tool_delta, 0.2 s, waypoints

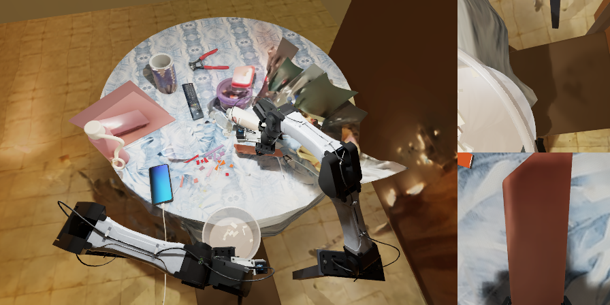R 126 870 485, -21 98 2, 14 1 99, 31. L 27 807 67, 40 90 16, 5 16 -99, 4. Camera 924, 1 88 48, 100 -1 0

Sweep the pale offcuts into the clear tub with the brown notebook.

R496519503501503495469 L490468506501497498496
